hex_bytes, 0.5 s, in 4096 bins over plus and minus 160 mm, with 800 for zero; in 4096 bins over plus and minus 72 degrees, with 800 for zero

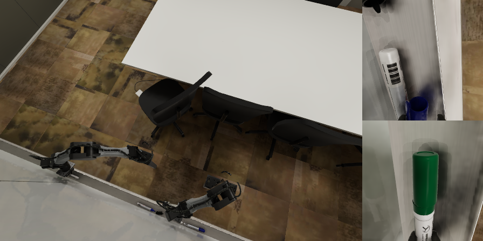R -774 1289 77, -13 92 -38, 32 40 86, 13. L -27 1284 -181, -20 91 -36, 45 41 79, 28. Camera 1305, 0 94 35, 100 0 0

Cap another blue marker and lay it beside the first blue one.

8177EC7ED80B8127FAFFF800801801800800800B48
